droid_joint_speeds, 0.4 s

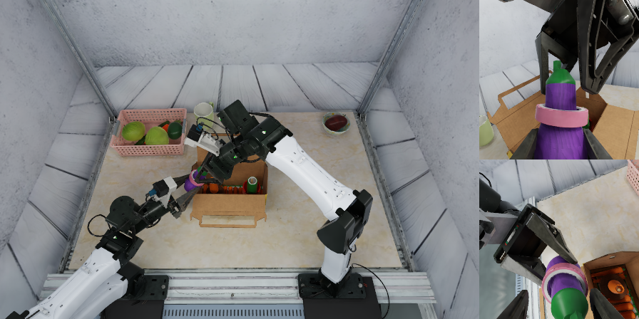R joints 45 104 115 -65 -39 -15, 236 74 322, -11 76 -64, 93 -15 -35, 57. L joints -26 39 18 25 26 8, 225 108 281, 60 -80 6, -78 -60 -17, 41. Camera -140 -36 950, 55 1 -83, 0 -100 -2

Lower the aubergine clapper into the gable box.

[-0.01, 0.02, 0.02, -0.03, -0.02, -0.03, 0.85, 0.01, 0.01, 0.00, 0.01, 0.01, 0.00, 1.00]
